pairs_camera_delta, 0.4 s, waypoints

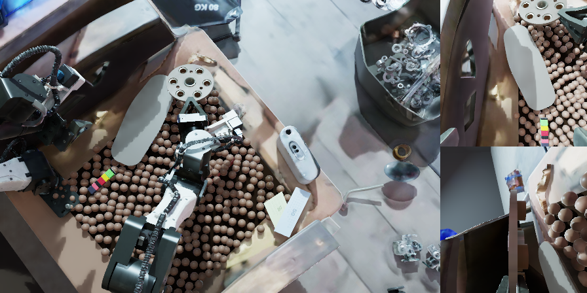R -69 -105 1052, -10 -86 50, -1 50 86, 6. L -299 -74 882, 41 -21 89, 69 71 -15, 93. Camera 1123, 0 -21 -98

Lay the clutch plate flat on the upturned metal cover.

R: position x=-83 y=+49 z=-27 rotation rx=+4.0 ry=-3.1 rz=-19.8 grip=-6 | L: position x=+0 y=+0 z=+0 grip=+1
